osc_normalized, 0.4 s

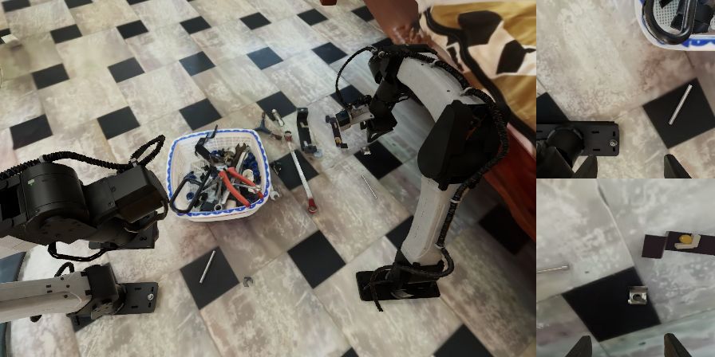R 406 -334 122, -2 0 -100, 99 13 -2, 48. L 98 230 195, 20 1 -98, 0 -100 -1, 45. Camera -80 1 715, 50 -5 -87, -5 -100 3

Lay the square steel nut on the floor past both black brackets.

[-0.003, -0.003, 0.006, 0.001, 0.003, 0.004, -0.03, 0.000, 0.000, 0.000, 0.000, 0.000, 0.000, 0.02]
